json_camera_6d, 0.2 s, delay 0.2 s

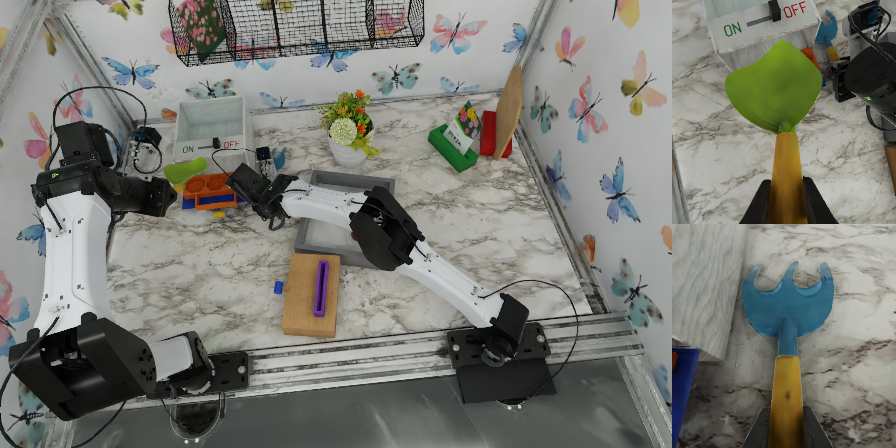R -161 -91 1032, -8 -27 96, 99 -15 4, 23. L -329 -55 762, 15 -5 99, 98 17 -14, 23. Camera 860, -3 -51 -86
{"right": {"position": [-0.161, -0.091, 1.032], "rotation": [-0.134, -0.950, -0.282, 0.988, -0.150, 0.036], "gripper": 0.023}, "left": {"position": [-0.329, -0.055, 0.762], "rotation": [0.163, -0.984, -0.073, 0.975, 0.172, -0.139], "gripper": 0.023}}

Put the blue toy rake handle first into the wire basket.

{"right": {"position": [-0.128, -0.117, 0.924], "rotation": [-0.308, -0.922, -0.236, 0.921, -0.351, 0.170], "gripper": 0.000}, "left": {"position": [-0.326, -0.055, 0.764], "rotation": [0.184, -0.980, -0.078, 0.970, 0.194, -0.149], "gripper": 0.000}}
